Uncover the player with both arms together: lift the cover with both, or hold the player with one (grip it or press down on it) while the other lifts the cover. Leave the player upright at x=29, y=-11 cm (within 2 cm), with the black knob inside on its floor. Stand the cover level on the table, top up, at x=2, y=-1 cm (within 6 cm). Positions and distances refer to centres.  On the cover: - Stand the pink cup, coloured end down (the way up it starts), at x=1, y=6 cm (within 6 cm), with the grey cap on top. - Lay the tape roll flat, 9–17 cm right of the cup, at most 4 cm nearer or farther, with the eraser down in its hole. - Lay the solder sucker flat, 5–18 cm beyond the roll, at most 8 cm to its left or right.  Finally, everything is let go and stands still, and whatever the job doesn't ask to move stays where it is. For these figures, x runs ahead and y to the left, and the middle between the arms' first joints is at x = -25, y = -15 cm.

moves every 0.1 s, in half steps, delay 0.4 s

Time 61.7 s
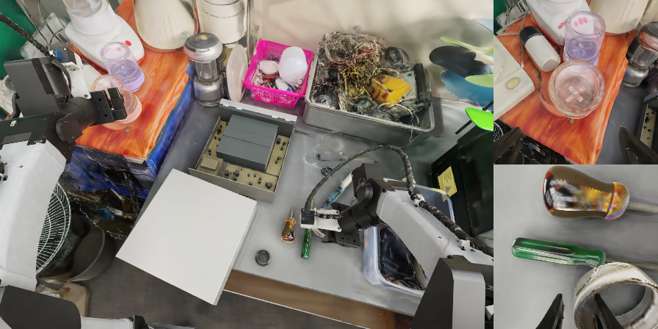C560 R551670291468595497511507599031 L414608352482555581597498523093

R496508493495500505500
R496508493495500505500
R496508493495500505500
R496508493495500505500
R496508493495500505500
R496506493497500505500
R497502495
R497500495
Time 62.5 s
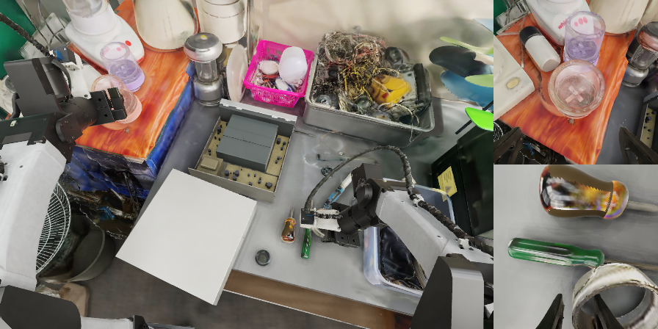C560 R551671292468595497511507599031 L414608352482555581597498523093

hold
hold
hold
R500500498498500500468
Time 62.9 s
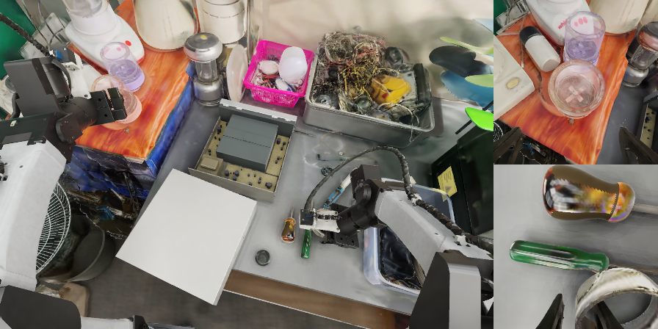C560 R550672291466594495510509599031 L414608352482555581597498523093

R500500498498500500468
R500500500500500500487
R502500500500500500494
R502500500498500500494
R502500498498500500494
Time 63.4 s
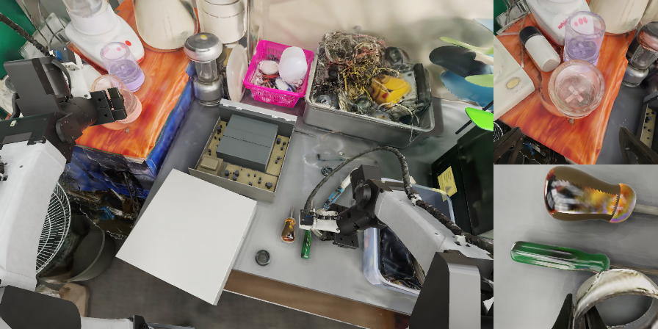C560 R550672291466594495510509599010 L414608352482555581597498523093

R502498500
hold
R500452500
R500406500500502498494
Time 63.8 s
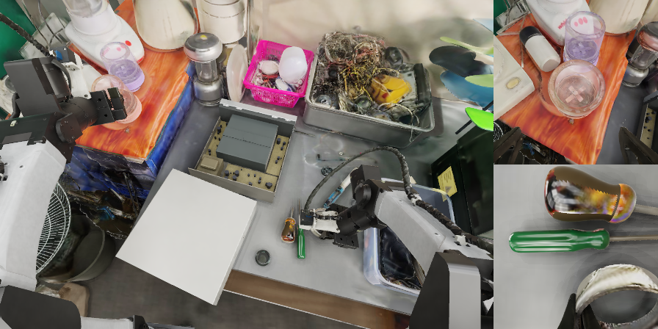C560 R550672291466594495510509599006 L414608352482555581597498523093

R488376500501504496494
R472366493502506491494
R447402478498508490494
R429438469494510489494
R433466470493512487494
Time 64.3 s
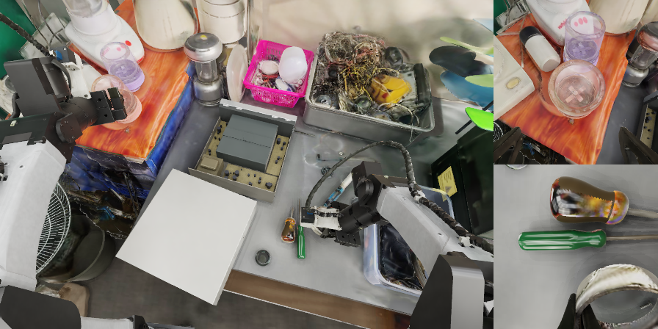C560 R550666292466594495510509599006 L414608352482555581597498523093

R435476480497516486494
R434480487499518486494
R429482490504518487494
R453484497506516489494
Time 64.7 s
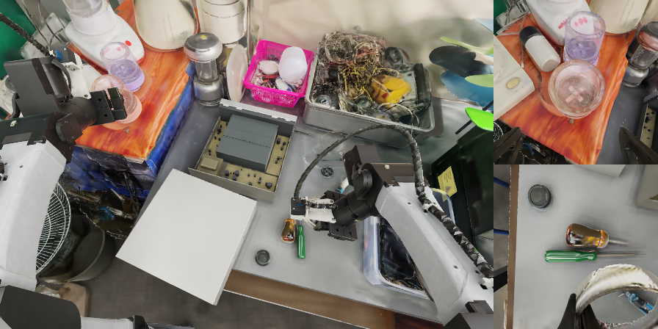C560 R540652291468595497509507599006 L414608352482555581597498523093

R450482504508516490494
R444482507510516490494
R426480507512516489494
R442478514513514491494
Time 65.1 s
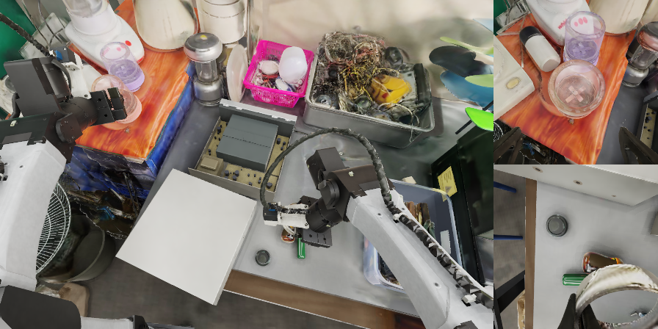C560 R527651286472596493511510599006 L414608352482555581597498523093

R442478518513516491494
R436484519511516492494
R423486515510516490494
R438488514511512492494
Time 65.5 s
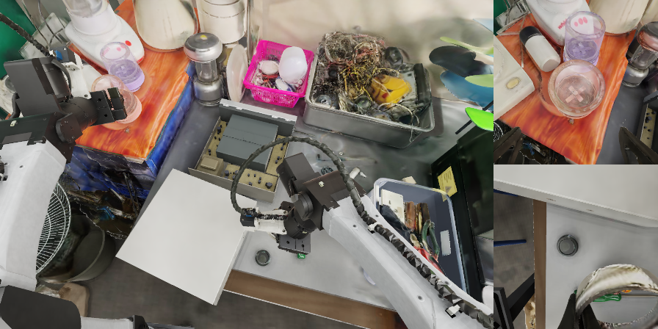C560 R516650283476597494514510599006 L414608352482555581597498523093

R440486516511516494494
R434484517513516493494
R419482514513516491494
R435484513511512494494
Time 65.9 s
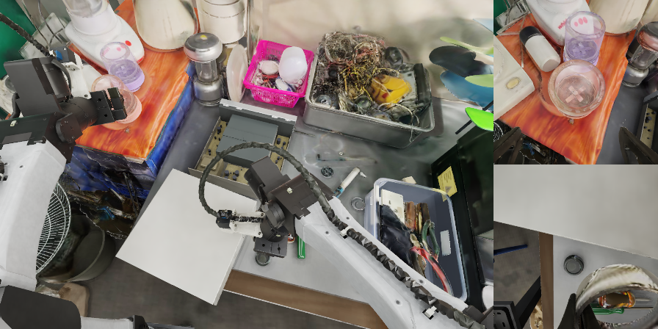C560 R505649282479598495516509598006 L414608352482555581597498523093

R439488510509514492494
R438488508509516492494
R427488510510514490494
R446490507509510494494
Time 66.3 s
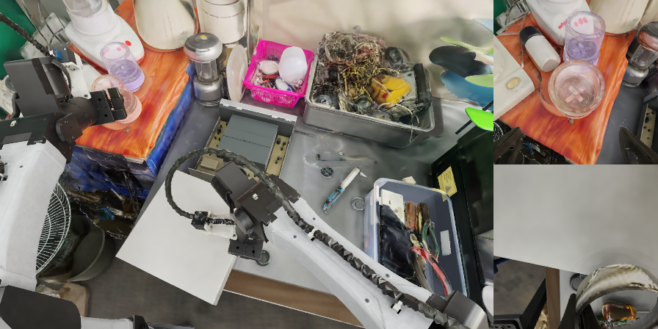C560 R494649281482598497519506598006 L414608352482555581597498523093

R461502508509512492494
R473510509510514490494
R468514514511514492494
R474518513511510494494
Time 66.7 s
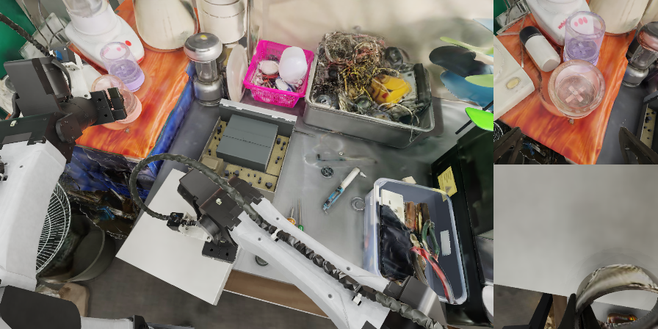C560 R483648280484599498522505597006 L414608352482555581597498523093

R483514518511508496494
R490510522512508500494
R492512520512506500494
R493518518512506498494
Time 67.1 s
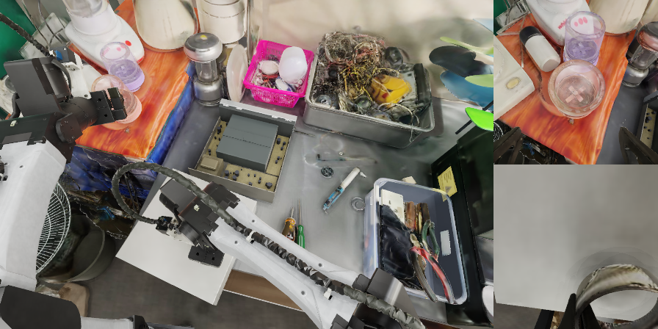C560 R479652279489599498526504597006 L414608352482555581597498523093

R493520516512504498494
R493520516510504498494
R493516516510504498494
R493510516510504498494
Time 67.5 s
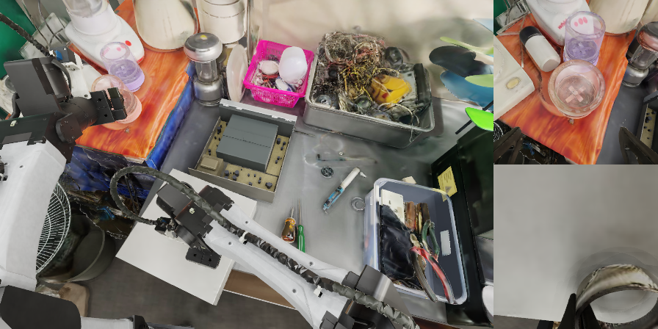C560 R478654279490599499528503596006 L414608352482555581597498523093

R495508515510504498494
R495508515510502498494
R494508513508502498494
R494508513508502498494
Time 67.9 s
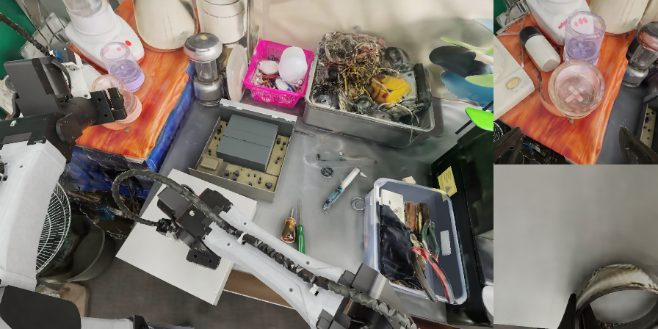C560 R478656279491600500529503596006 L414608352482555581597498523093

R494508513508502498494
R495508515510502498494
R495508515510502498494
R495508515510502498494
R494508513508502498494
R494508513508502498494
R494508511508502498494
R496508511508502498494
R496508511506502499494
R496508511506502499494
R496508511506502499494
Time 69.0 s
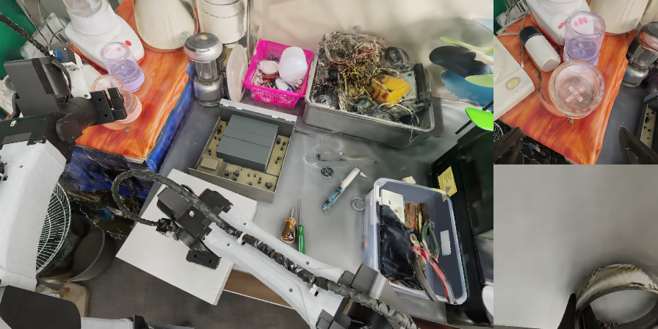C560 R478656279491600501529502596006 L414608352482555581597498523093

R496508511506502499494
R496508511506502499494
R496508511506502499494
R496508511506502499494
R496508511
R498508509
R498508509
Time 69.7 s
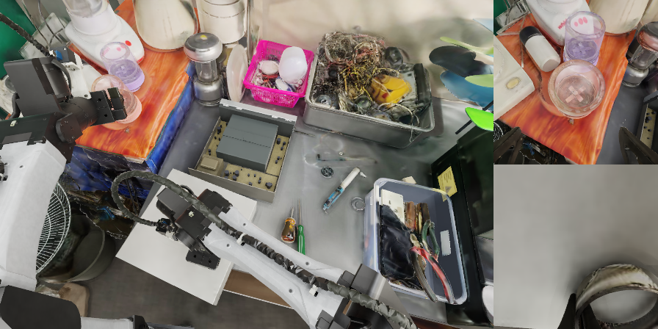C560 R478656279491600501529502596006 L414608352482555581597498523093

R498508509
R498508509
R499508506502500498527
R499508506502500498527
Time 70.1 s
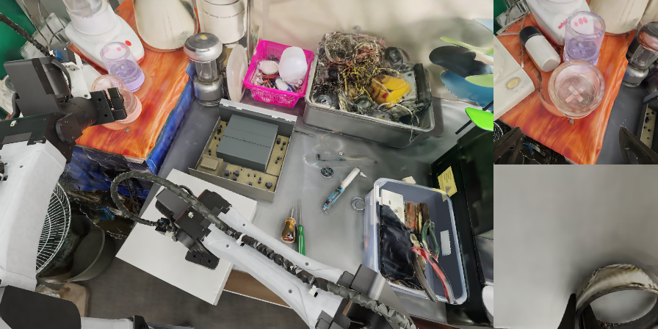C560 R477656280491600502529501596006 L414608352482555581597498523093

R499508506502500498520
R501508504
R502508502
R502508502
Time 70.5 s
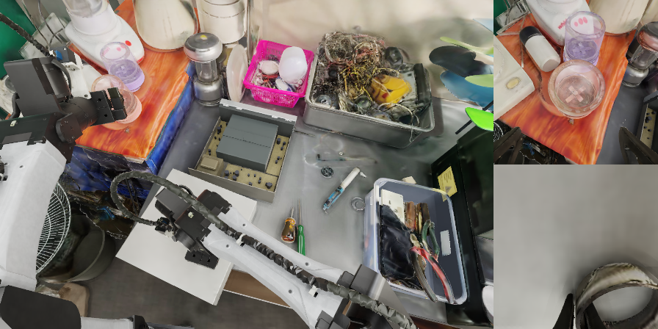C560 R477656280490599503529500596021 L414608352482555581597498523093

R506478501
R510450498
R508420500502506498500
R508394500502512500500
R528410498502528500500
R551436492500542498500
R582472490497552496500
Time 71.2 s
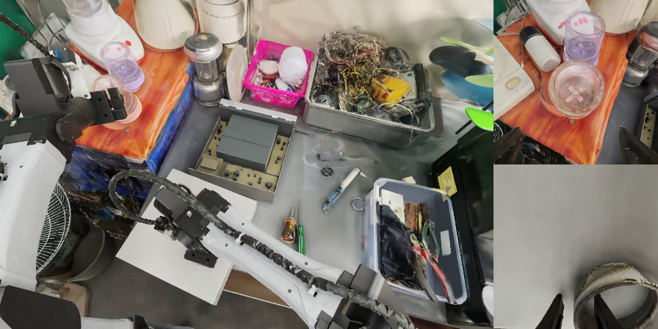C560 R477654281491600504530499596032 L414608352482555581597498523093

R594484492500556500500
R578482501505544503500
R569486509509544506500
R565492512512546510500
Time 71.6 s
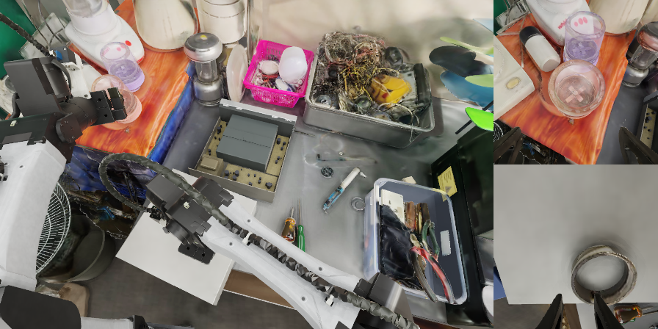C560 R478645281491599505540499592032 L414608352482555581597498523093

R555490510510538508500
R560490515512542508500
R562492516512544510500
R557492511510538508500
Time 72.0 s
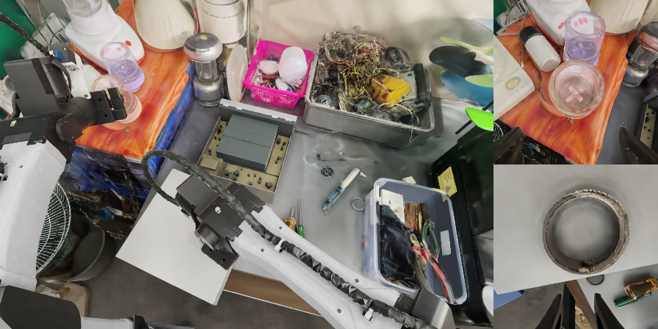C560 R491647279495600505560499580032 L414608352482555581597498523093

R564492512512542508500
R564494514512544508500
R555494511511536506500
R562496514511540506500
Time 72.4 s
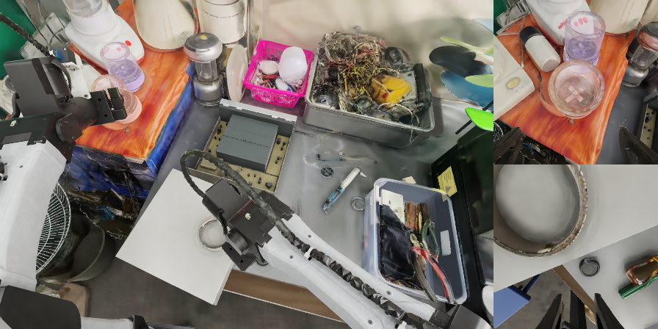C560 R502651278496600507575498566032 L414608352482555581597498523093

R564498514511544506500
R555496511511536506500
R564496512511540504500
R562498514511540504500
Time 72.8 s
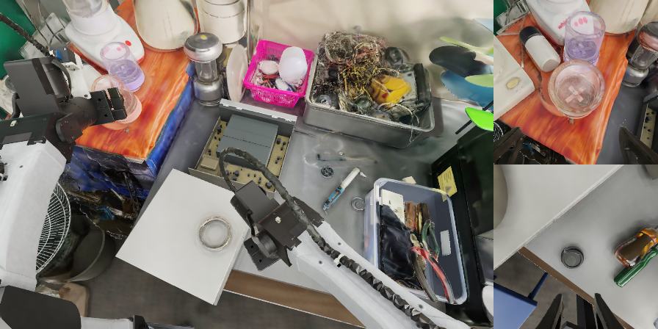C560 R512654278497600509586498550032 L414608352482555581597498523093

R558498513511536504500
R553498512511536504500
R543496512513532504500
R541498510511532504500
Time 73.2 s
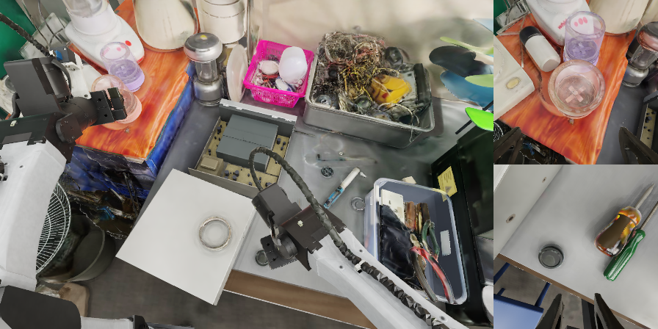C560 R521657279498599511594498533032 L414608352482555581597498523093

R537496511511528502500
R525498511511524502500
R514498511511518502500
R511498512511516502500
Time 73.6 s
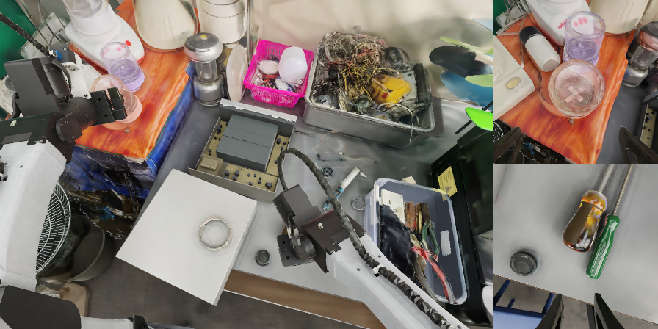C560 R529660279500599512599499516032 L414608352482555581597498523093

R509498513511516502500
R509498513510516500500
R511500512508516500500
R508496511508512500500
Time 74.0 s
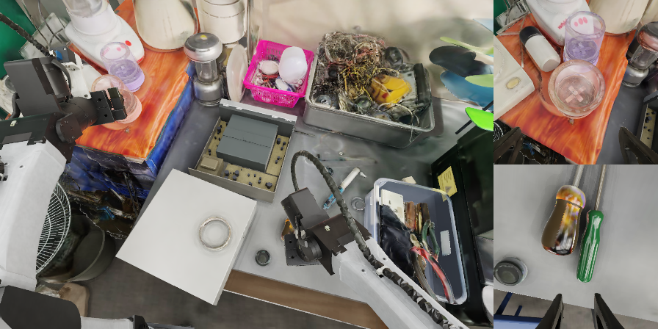C560 R532663279500599512600499506032 L414608352482555581597498523093

R508492511508508500500
R508490509506506499500
R508488509506504499500
R508488509506504499500
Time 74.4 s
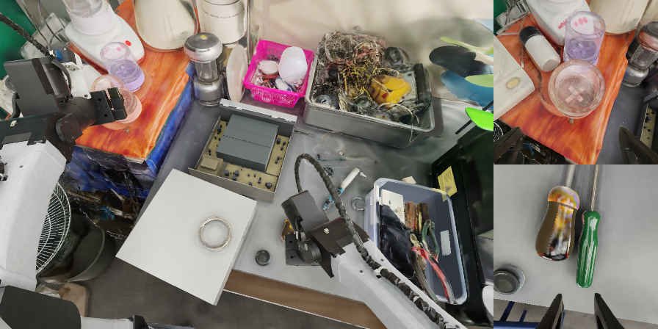C560 R532665279501599514600499500032 L414608352482555581597498523093

R508488509506504499500
R508488509506504499500
R509488506504504499500
R509488506504504499500
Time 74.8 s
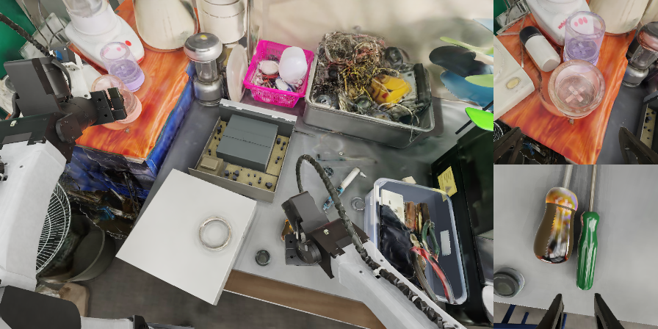C560 R532665279500599514600500499032 L414608352482555581597498523093

R509488506504504499500
R507488507
R507488505
R507488507
R507488507
R507488505
R507488505
R507488507
R507488505
R507488505
R507488507
R507488507
R507488507
R507488505
R507488505
R507488505
R507488505
R510492508506504499500
R514496509506504499500
R514498509506506499500
R512502510506504499500
R510504510506504499500
R510504510
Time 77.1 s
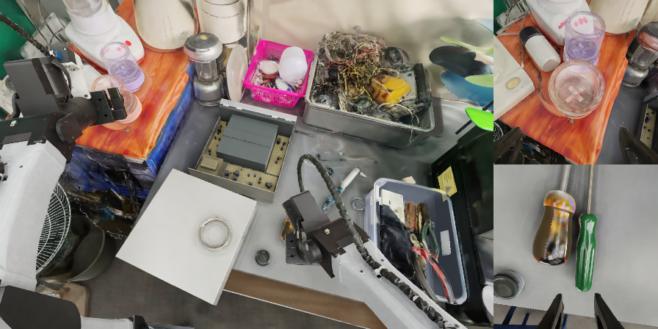C560 R533665280500599515600500497032 L414608352482555581597498523093

R508506509
R506510509
R505510505
R505510507
